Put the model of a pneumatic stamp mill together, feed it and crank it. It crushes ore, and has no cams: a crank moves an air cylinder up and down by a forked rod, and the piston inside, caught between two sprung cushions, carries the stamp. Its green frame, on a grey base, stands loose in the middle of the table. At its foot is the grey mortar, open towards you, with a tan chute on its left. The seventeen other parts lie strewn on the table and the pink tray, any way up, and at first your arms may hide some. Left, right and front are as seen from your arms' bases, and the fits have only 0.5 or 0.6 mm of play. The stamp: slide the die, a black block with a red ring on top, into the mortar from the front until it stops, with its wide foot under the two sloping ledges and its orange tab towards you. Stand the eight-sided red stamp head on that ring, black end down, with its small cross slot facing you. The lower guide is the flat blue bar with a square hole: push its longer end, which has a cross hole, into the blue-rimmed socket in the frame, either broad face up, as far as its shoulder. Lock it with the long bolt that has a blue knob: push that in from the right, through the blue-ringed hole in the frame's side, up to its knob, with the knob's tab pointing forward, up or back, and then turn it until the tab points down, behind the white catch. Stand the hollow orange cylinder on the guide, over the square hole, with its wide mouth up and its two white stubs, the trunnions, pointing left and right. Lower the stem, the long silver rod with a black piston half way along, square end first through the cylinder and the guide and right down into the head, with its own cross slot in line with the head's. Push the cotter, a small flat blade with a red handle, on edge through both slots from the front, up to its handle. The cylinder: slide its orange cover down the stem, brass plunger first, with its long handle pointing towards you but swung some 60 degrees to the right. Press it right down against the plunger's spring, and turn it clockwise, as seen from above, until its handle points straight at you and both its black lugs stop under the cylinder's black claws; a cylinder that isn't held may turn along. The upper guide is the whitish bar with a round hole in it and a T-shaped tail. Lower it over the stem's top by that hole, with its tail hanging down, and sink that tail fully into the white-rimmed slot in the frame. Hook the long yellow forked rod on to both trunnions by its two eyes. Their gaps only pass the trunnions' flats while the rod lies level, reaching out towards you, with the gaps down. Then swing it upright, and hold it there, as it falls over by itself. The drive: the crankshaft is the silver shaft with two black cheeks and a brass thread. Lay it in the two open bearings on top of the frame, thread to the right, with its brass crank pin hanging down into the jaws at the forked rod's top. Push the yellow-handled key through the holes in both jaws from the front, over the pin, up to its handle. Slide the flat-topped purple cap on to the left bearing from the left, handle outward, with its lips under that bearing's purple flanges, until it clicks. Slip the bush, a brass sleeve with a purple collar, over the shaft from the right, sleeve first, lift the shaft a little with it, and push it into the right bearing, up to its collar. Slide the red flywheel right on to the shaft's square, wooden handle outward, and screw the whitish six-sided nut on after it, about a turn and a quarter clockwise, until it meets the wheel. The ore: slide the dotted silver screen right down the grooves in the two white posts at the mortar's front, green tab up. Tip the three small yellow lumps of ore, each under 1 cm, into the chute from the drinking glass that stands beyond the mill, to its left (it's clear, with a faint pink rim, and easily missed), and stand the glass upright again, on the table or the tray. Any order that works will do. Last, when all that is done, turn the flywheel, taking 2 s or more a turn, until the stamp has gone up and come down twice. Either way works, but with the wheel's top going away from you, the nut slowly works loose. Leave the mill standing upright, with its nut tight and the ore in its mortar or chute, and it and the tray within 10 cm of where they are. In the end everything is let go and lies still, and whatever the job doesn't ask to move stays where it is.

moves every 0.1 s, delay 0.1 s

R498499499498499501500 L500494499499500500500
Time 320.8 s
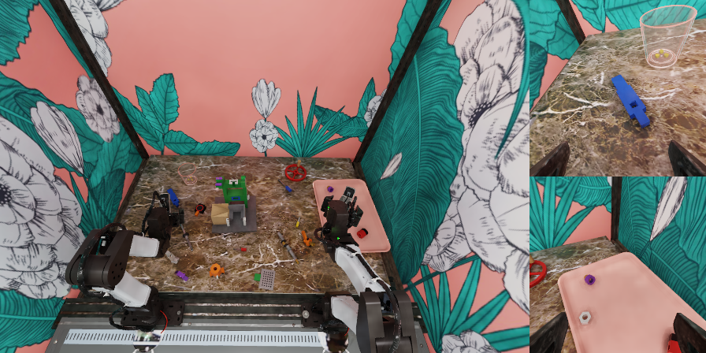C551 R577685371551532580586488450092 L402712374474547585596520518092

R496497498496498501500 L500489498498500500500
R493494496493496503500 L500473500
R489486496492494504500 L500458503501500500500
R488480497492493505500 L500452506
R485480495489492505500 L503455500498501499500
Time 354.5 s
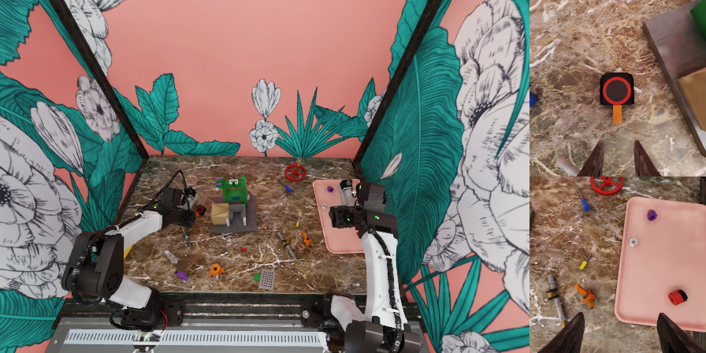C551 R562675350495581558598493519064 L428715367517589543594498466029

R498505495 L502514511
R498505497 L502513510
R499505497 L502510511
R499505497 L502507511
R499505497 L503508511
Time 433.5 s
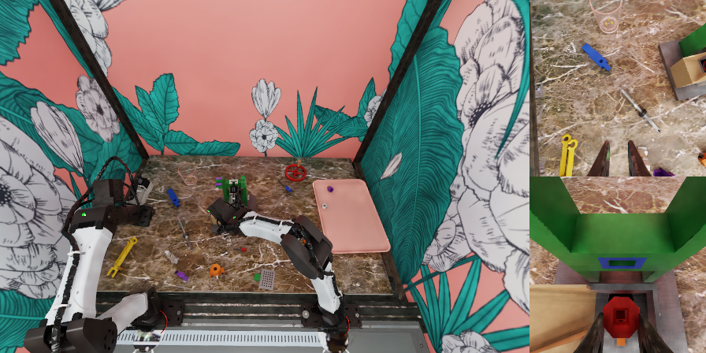C551 R468709373498569572600496507030 L407672348511585552598500481018

R501519499498500497490
R501519499498500497490
R500518500498500497490
R500517500498500497490
R500517500498501497490
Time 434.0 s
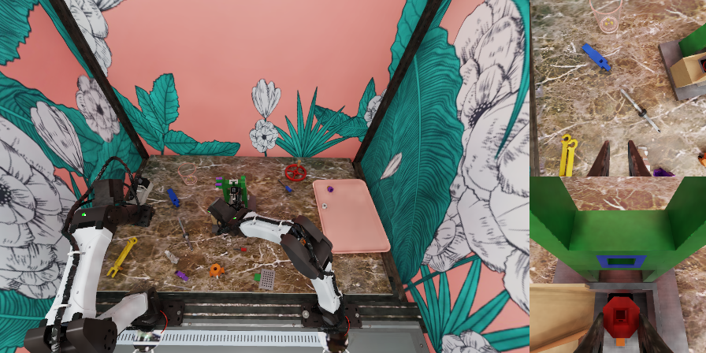C551 R468709373498569572600496507030 L407672348511585552598500481018

R500517500498501497490
R500517500498500497490
R500517500498500497490
R499517500498500497490
R499517500498500497490
R500517500498500497490
R499517500498500497490
R499517500498500497490
R499517500498500497490
R499517499497500497490
R499517499497500497490
R499515500498500497490
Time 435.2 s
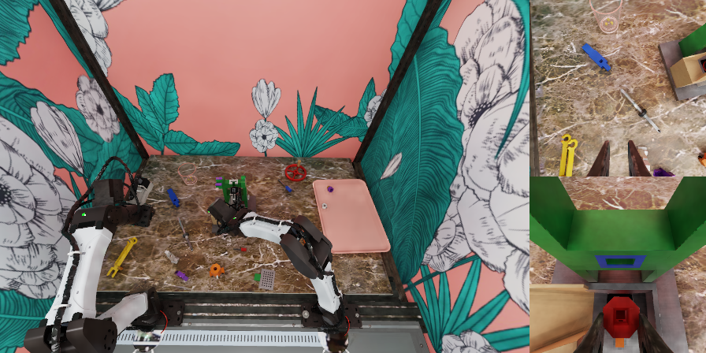C551 R468710373498569572600495507030 L407672348511585552598500481018

R499512500
R499511500
R499511500
R499511500
R499511500
R499509500
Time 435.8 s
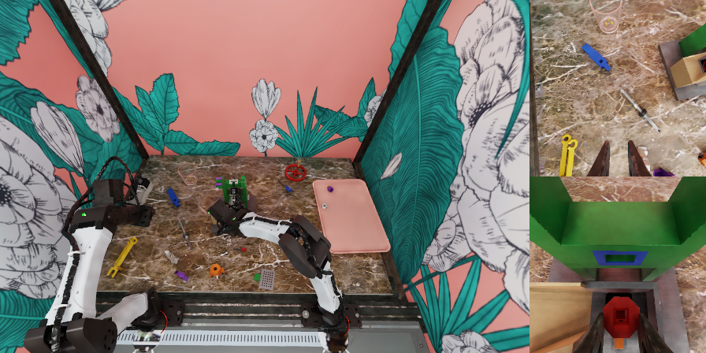C551 R468712373499570572600494507030 L407672348511585552598500481018

R499504500
R498499500
R498497500
R498497500
R498497500
R498497500
R498497500
R498497500
R498497501
R498497500
R498497500
R498497500
R499498501
R499498501
R499498501
R499498501
R499498501
R499498501
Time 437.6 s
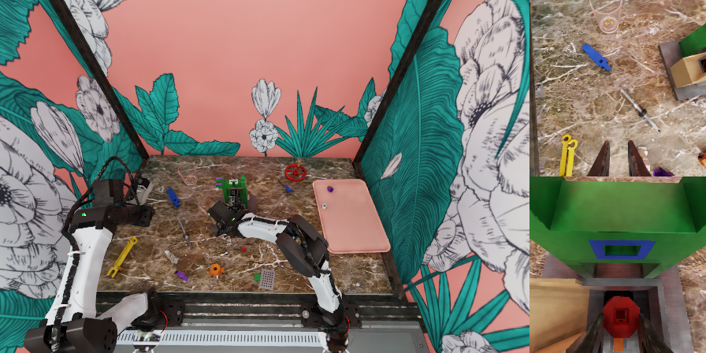C551 R468714373500570571599492507030 L407672348511585552598500481018

hold
hold
hold
hold
R501501499
R500502499
R500502499
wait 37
R501500500499500500490
hold
hold
hold
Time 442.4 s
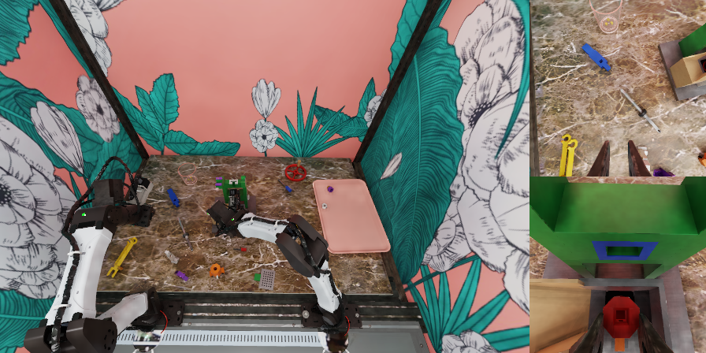C551 R468714372500570571599492508030 L407672348511585552598500481018

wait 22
R500500500
R500501500
R500502501
R501503501
R500502501
R500502500
R500503500
R500502500
R500503500
R500502500
R500503500
R500503500
R500502500
R500503500
R500502500
R500503500
R500502500
R500503500
R500503501
R500504501
R501504501
R501504501
R501504501
R501504501
R501504501
R501504501
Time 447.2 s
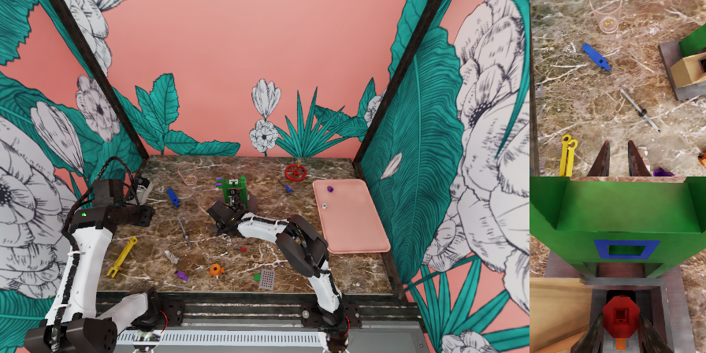C551 R468714372499571571599493508030 L407672348511585552598500481018

R502505500
R502505499
R503505499
R503505499
R503506499
R503506499
R503506499
R503506499
R502504499500500499514
R501502499500500500506
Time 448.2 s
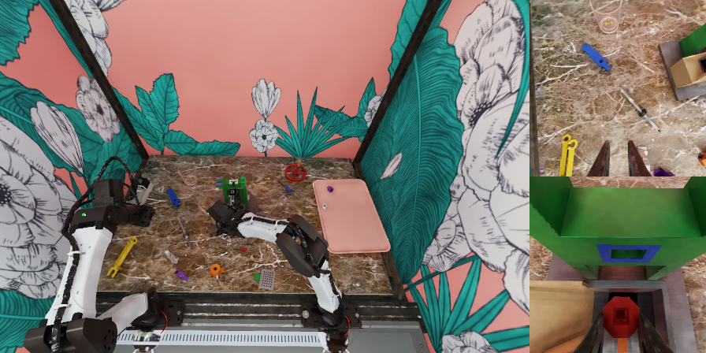C551 R467714373499570571600494508030 L407672348511585552598500481018

R501501499500500500505
R496500498
R497501498
R498501498
R497501498
R497501498
R498501498
R497501498
R497501498
R498501497
R498501498
R498501498
R498501498
R498495492
R498489487
R499484482
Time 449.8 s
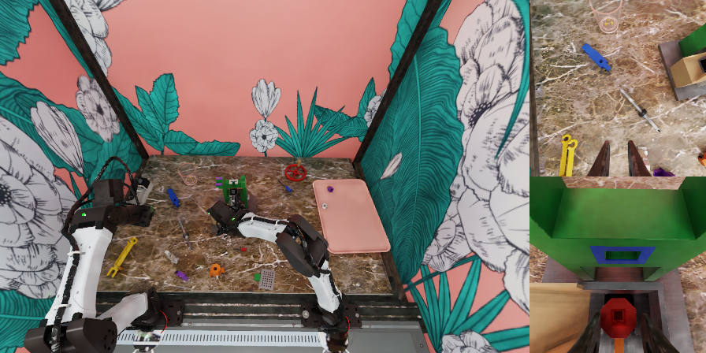C551 R468714373500570572599493507035 L407672348511585552598500481018

R501480478
R502477472
R503476470
R505479471
R508483474
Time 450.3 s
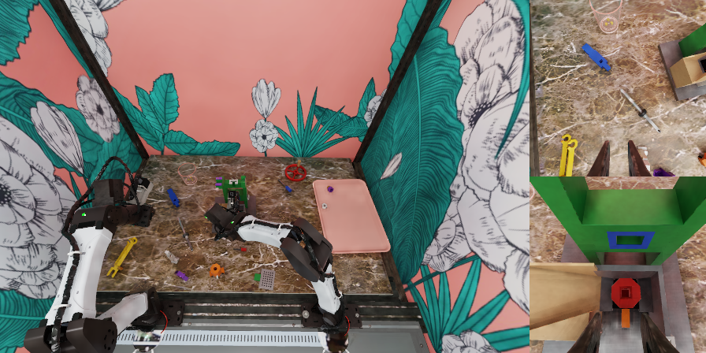C551 R466709367497570571600496509035 L407672348511585552598500481018

R510486477500502497500
R511488483500502496500
R510488485500502496500
R510488486501501497500
R509486485501501497500
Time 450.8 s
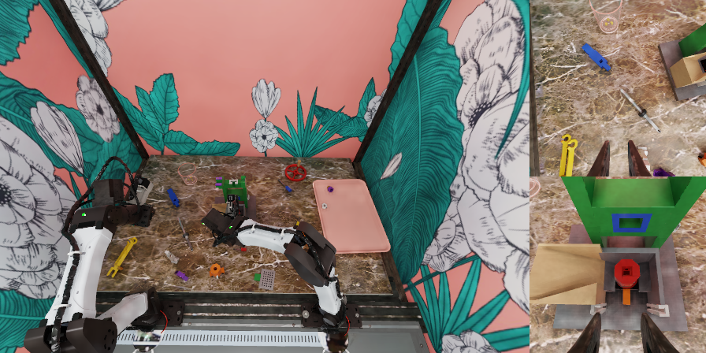C551 R467707361497571570600495508035 L407672348511585552598500481018

R508484485
R508485487
R509487488501501498500
R509487489502501498500
R509488490502501498500
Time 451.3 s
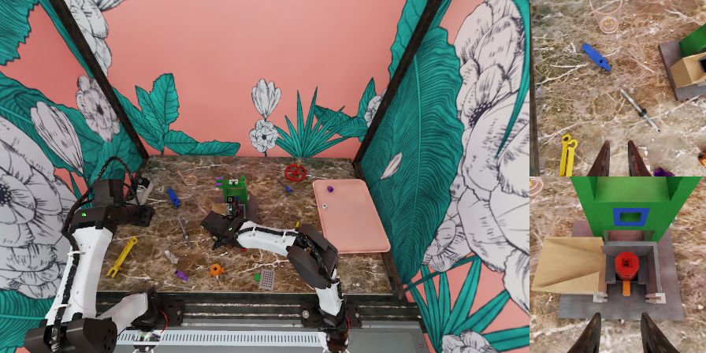C551 R467706358497571570600496509035 L407672348511585552598500481018

R508489492502501497500
R508491493501501497500
R509491494501501497500
R508491494501501497500
R508491494501501497500
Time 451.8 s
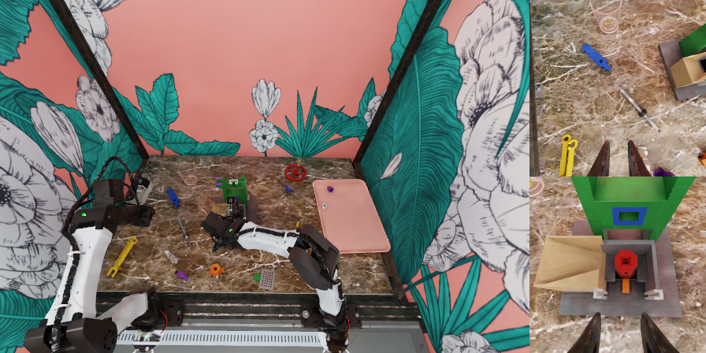C551 R467705357497571570600496508035 L407672348511585552598500481018

R508491495501501497500
R507490495502501497500
R507490495502501498500
R506490495502501498500
R506490495
R506490495
R507490495502501498500
R506490495502501497500
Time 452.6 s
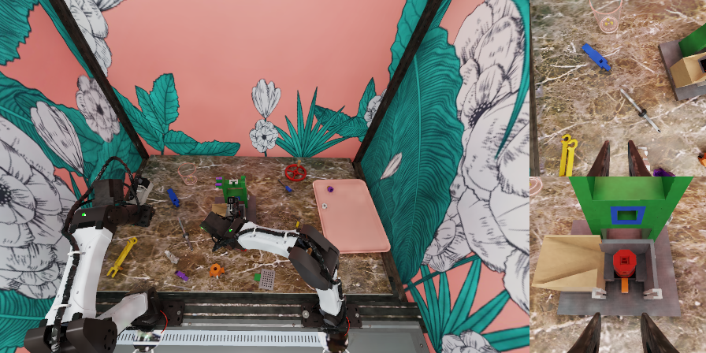C551 R467705357498571570600496508035 L407672348511585552598500481018

R506491495
R505492496
R505492497
R504492497
R504492497
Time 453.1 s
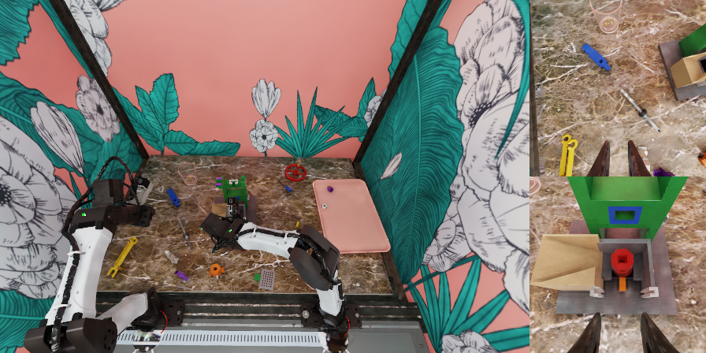C551 R468705357499571570600494508035 L407672348511585552598500481018

R504492497
R504492497
R504492497
R504492497
R504492497
R503492497
R502494498
R501497500
hold
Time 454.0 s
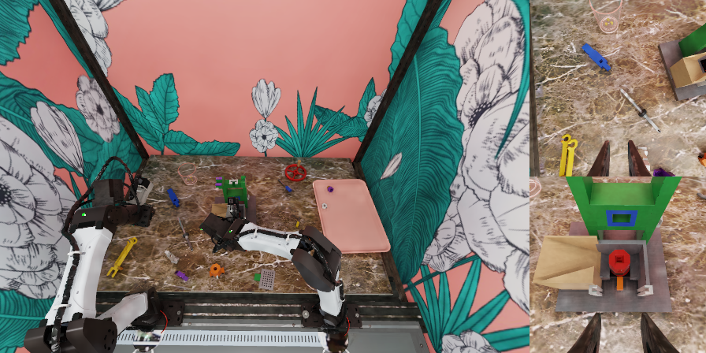C551 R469703356500570571599493507035 L407672348511585552598500481018

hold
hold
R506498500498499500500 L499506504499498500516
R512497499497498500500 L499512509498495500516
R525492498496497501500 L500521517498489500509
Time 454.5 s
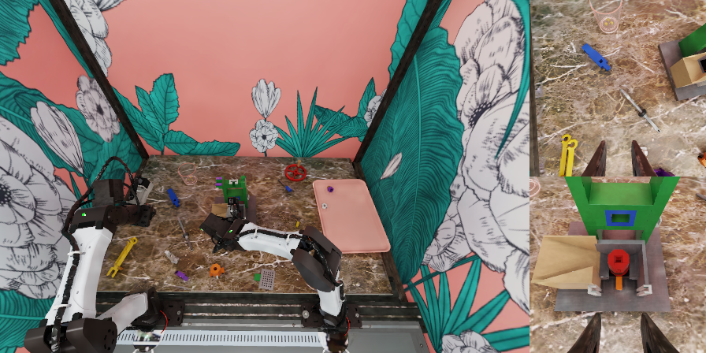C551 R469702356500570571599493507035 L407672348511585552598499481029

R536491496496497502500 L499529523498485501500
R533494498496497502500 L497525521499484501500
R532497497496497501500 L494522522500482501500
R531502495494495499500 L493520523501481501500
R538505493493495497500 L494524524500480501500
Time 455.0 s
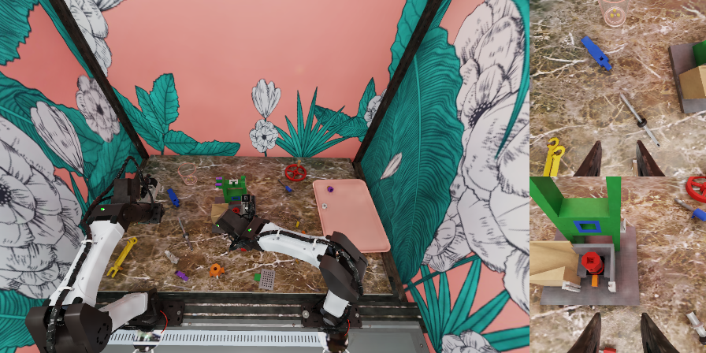C551 R482696354498571570600495508035 L409681354505587550600498493033

R529505495494496497500 L494521519500484501500
R530504493493496497500 L493520519501483502500
R532505491492495496500 L493520520501482502500
R542507489491495495500 L495524523500480502500
R532506492492496496500 L494520517500484502500
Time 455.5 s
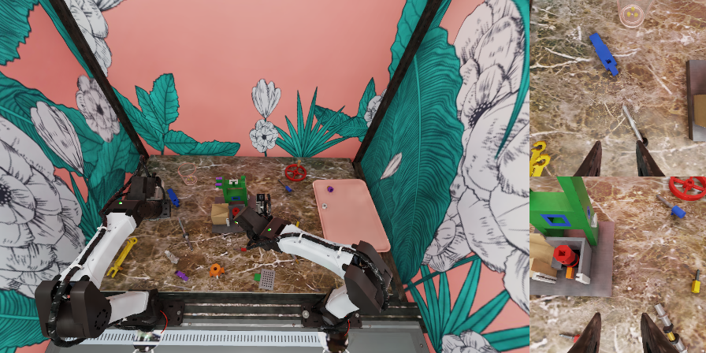C551 R496694353499574568599493509035 L409689362497588548599498510033

R530505492493495497500 L494513522502483501500
R531505492492494498500 L494507528505481501500
R537506491492494498500 L496505534506480501500
R540501492492495499500 L497508535505480501500
R537500491492493499500 L496509533505479502500
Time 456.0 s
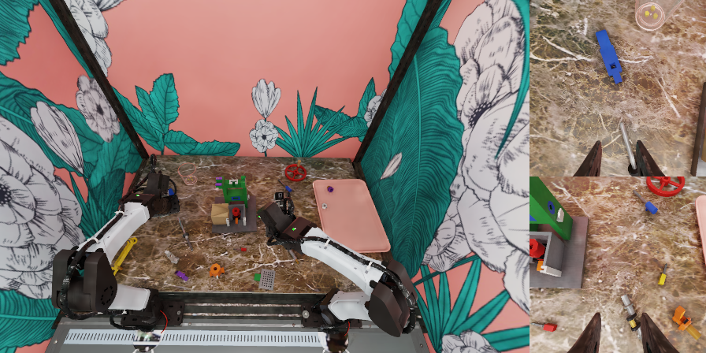C551 R512690351500576565599492510035 L410697370489589545596498528033

R534503490492493498500 L495513529504480502500
R535504489491492498500 L494515524503481502500
R534504489491492499500 L494513522503482501500
R533504490491492499500 L494510521503483501500
R529497492493491500500 L493508519503486502500
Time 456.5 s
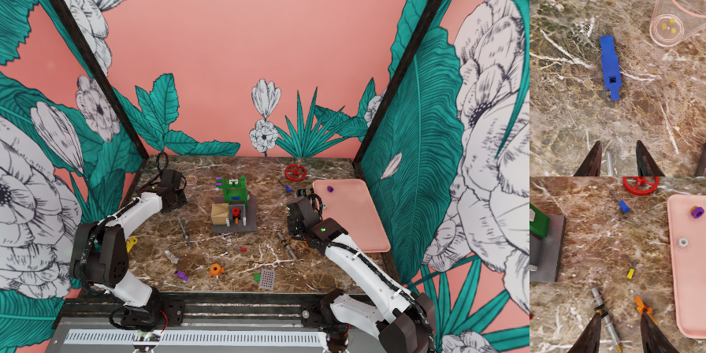C551 R528686350500578563599492510035 L411704378482589542590497544033

R525491495495490501500 L491509516502488502500
R523484498497490502500 L489510514502490503500
R514482501499491503500 L489507511502492503500
R515481501499490504500 L488516504499495503500
R521485500498490503500 L487526497496497502500
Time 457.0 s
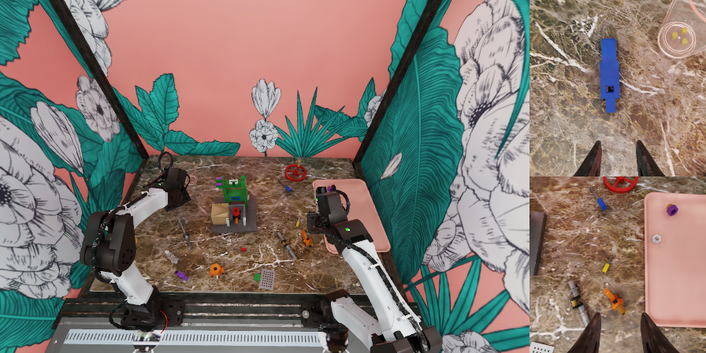C551 R544680348500579561599492511035 L410709384478589541584496554033

R521489499498491503500 L487529494494498502500
R519491501498490503500 L489529492494499502500
R514494502497489503500 L493523493495500502500
R510495504497489504500 L495516496497501501500
R508496505498490503500 L495513497497500501500
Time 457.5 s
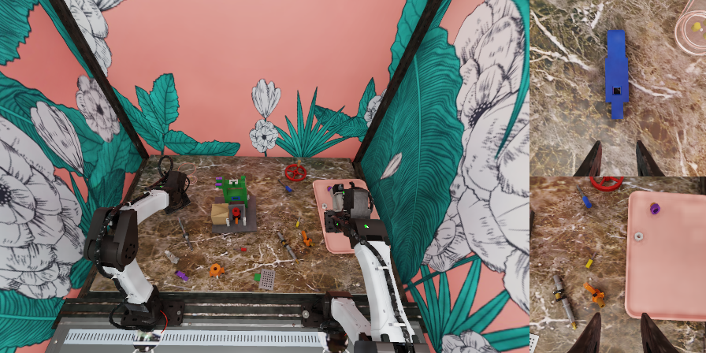C551 R557677347500581558599491512035 L408715384477590538583498555033

R504496505499490504500 L495512496497500501500
R504494505500491504500 L496511494496500501500
R500494505500492504500 L496511494496500502500
R496497506501493504500 L496507495497500502500
R494500505501494504500 L497505496497499502500
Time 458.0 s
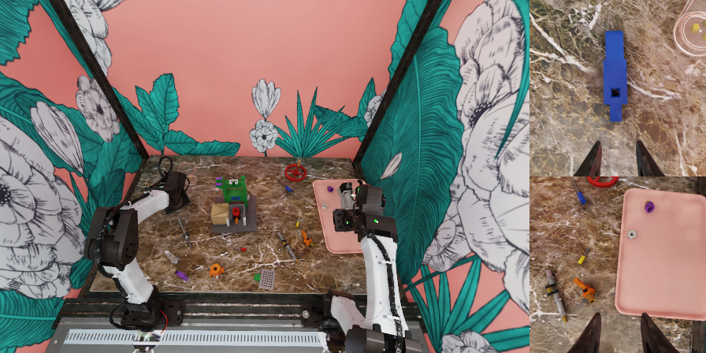C551 R562676347498583556598491516035 L408715384478589539583497555033

R496501505501496504500 L497502497498499502500
R498502505501496504500 L497499498
R498502505501497503500 L497497499499499502500
R497503505501496504500 L496496500
R495502505501496504500 L496496500
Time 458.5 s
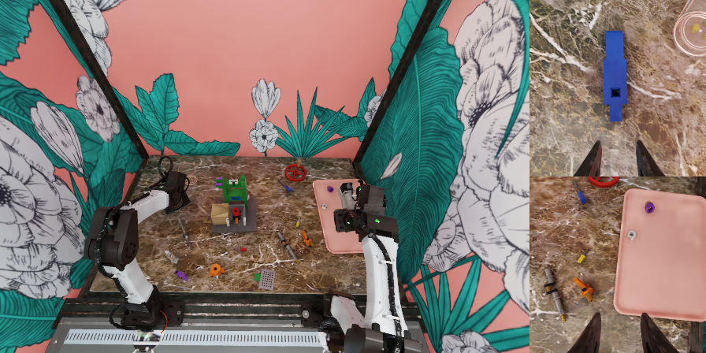C551 R563675347498582557598491517035 L408715384478589539583497555033

R495502505501496504500 L496496500
R495502505500496504500 L496497499
R495502505500497504500 L496498498499498502500
R495502505501497504500 L495498498499498502500
R495503505500497504500 L496498498
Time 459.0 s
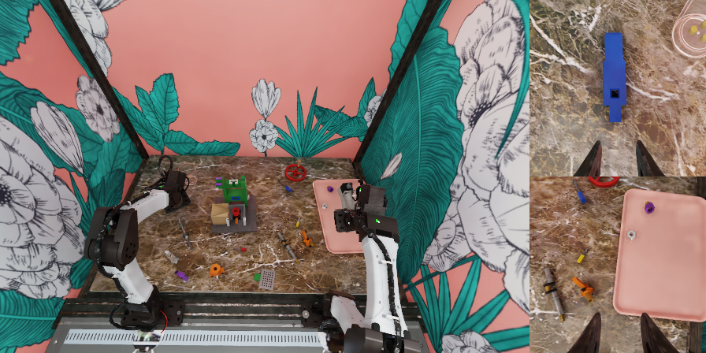C551 R563675347498582557598491517035 L408715384478589539583497555033

R495502505500497504500 L496498498
R495503505500497504500 L496498498
R495503505500497504500 L496498499
R495503505500497504500 L496498499
R495502505500497504500 L496498499
R495503505500497504500 L496498499
R495502505500497504500 L496498500
R496502505500497503500 L496498500
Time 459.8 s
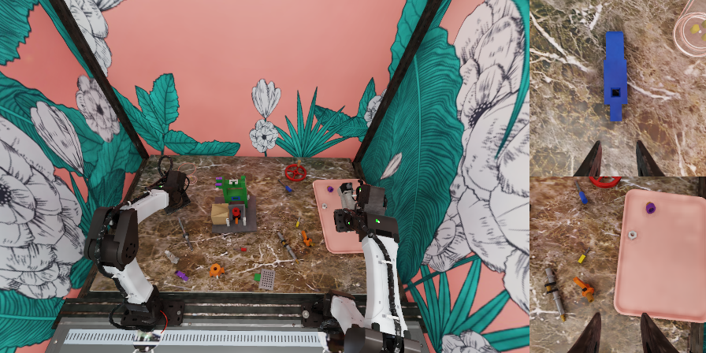C551 R563675347497582557598491518035 L408715384478590538583497555033

R496503505500497503500 L496498500
R497502505500498503500 L496498499
R497502505500498503500 L496498499
R497502505500498503500 L496498500
R497502505500498503500 L497498500
R497502505500498503500 L497498500
R497502505500498503500 L497498500
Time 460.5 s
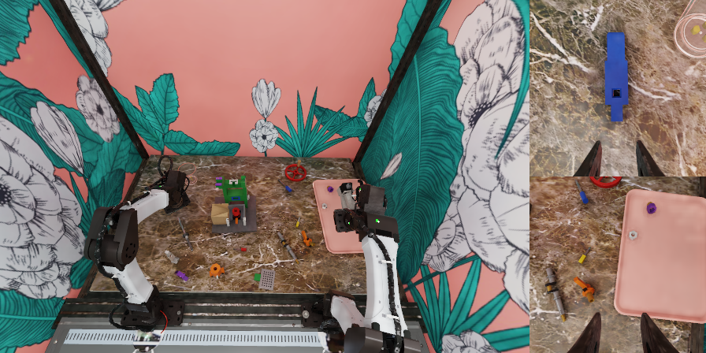C551 R562676347497582557598492518035 L407715384477589538583497556033

R497502504501498503500 L497499500
R498500503 L497498500
R498499503 L497499500
R499499502 L497499500
L497499500
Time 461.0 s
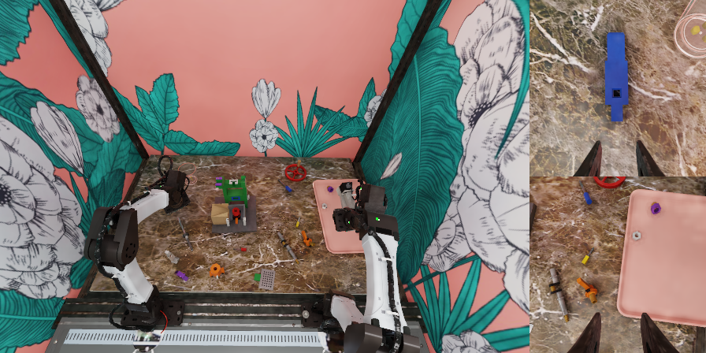C551 R562676347494582556598494519035 L407714384477589538583498556033

L497499500
L497499500
L497499499
L498499500
hold
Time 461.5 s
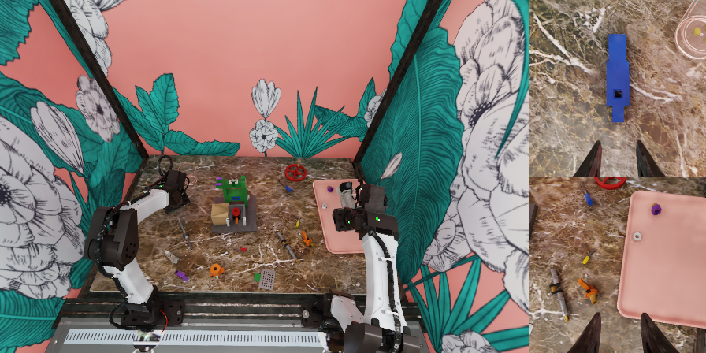C551 R562676348493582557598494520035 L407714384476589538583498556033

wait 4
L499504501
L499507503
L498511505
L498516507
L497518509
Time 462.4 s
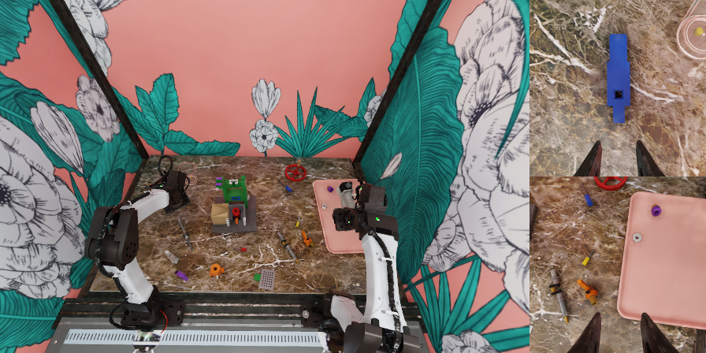C551 R562676348493582557598494520035 L407715384476589538583499556033

L496517510
L496513509
L497512508
L498511508
L498512508
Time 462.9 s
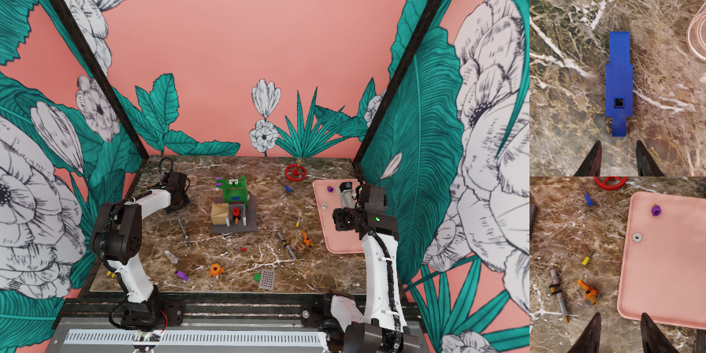C551 R562676348493582557598494520035 L406719386475589537582499557033

L498512506
L498511506
L499510506
L500509505
L500508504
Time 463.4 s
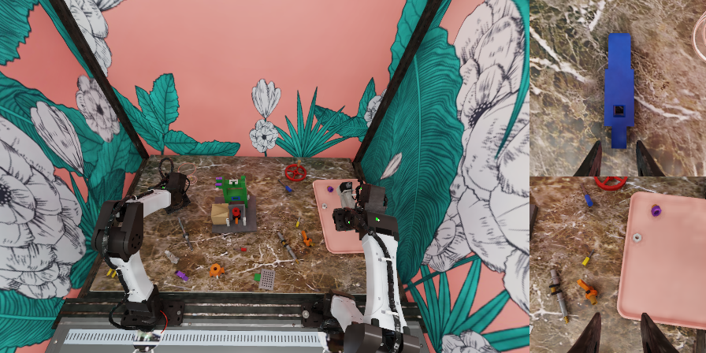C551 R562676348493582557598494520035 L405722388475589538582499557033

L500506504
L501505503
L501506503
L501506503
L501506503
L501506503
L501506503
L501505502
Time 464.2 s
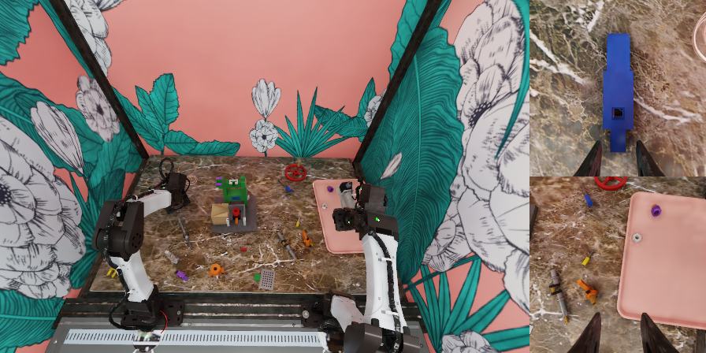C551 R562676348493582557598494520035 L405722388475589538582499557033

L501503501
L501501501
L502501500
L502502500
L502502499
L502502499
L502502499
L502502499
L502502499
L502502499
L502502499
L502502499
L502502499
L502502499
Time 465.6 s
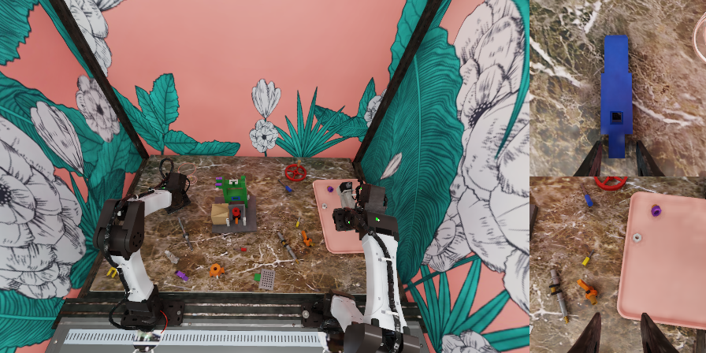C551 R562676348493582557598494520035 L404723389475589538583499556033

L501502499
hold
hold
hold
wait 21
L500500500500501501467
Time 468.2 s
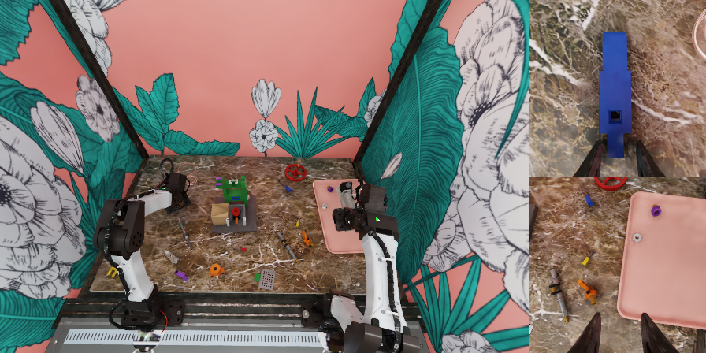C551 R562676348493582557598494520035 L405724389476589538583498556033

L500500500500501501467
L500499500500500500486
L500499500500500500488
L500499499500500500488
L500499500500500500488
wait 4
L500493499
L500487499
L500479499
L500470499
